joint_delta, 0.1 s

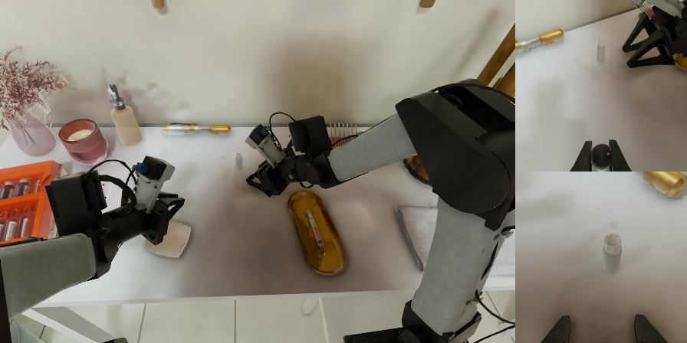R joints 19 110 50 16 -25 -18, 400 -18 24, 48 61 -64, 75 -66 -6, 53. L joints 10 76 19 16 46 30, 301 159 78, 64 -62 -45, -68 -73 3, 15. Camera -45 57 558, 64 -11 -76, -13 -99 4

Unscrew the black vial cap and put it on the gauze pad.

R515425601345546506501 L567506473458573612485
